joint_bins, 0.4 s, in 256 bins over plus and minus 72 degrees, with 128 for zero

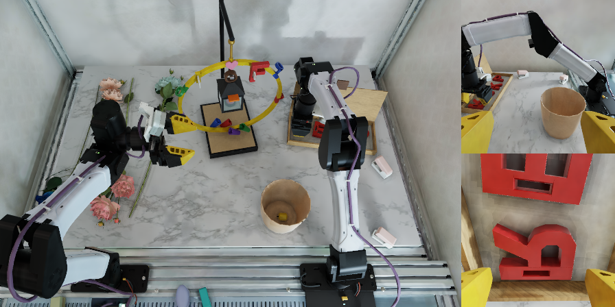R joints 8 145 134 -79 0 105, 487 -249 35, 0 1 -100, -99 16 0, 69. L joints -12 74 46 23 77 4, 255 76 298, -2 -100 -1, -100 2 2, 63. Camera -158 -9 950, 50 -1 -87, -1 -100 1

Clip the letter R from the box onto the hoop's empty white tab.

128 128 128 128 128 128 189 128 128 128 128 128 128 174
